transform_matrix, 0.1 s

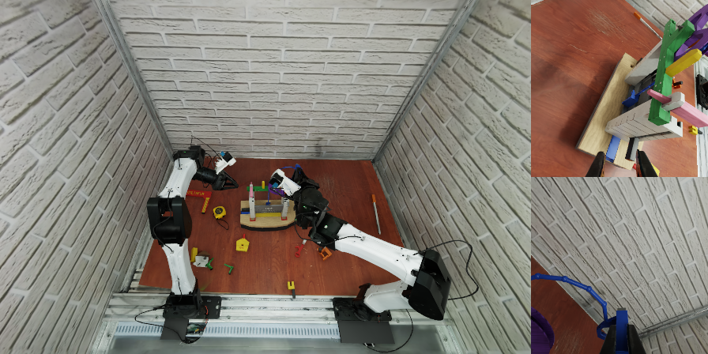R 360 -61 354, 100 4 -1, 3 -50 87, 9. L 413 177 205, 5 -84 -53, -82 -34 46, 25. Camera -107 56 915, 62 -1 -79, 1 -100 2
right matrix: -0.029 0.032 0.999 0.360 0.867 -0.496 0.041 -0.061 0.497 0.868 -0.014 0.354; gripper: 0.009
left matrix: 0.568 -0.821 0.050 0.413 -0.416 -0.340 -0.844 0.177 0.710 0.459 -0.535 0.205; gripper: 0.025

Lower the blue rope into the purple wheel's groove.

right matrix: -0.031 0.032 0.999 0.360 0.849 -0.526 0.043 -0.068 0.527 0.850 -0.011 0.353; gripper: 0.000
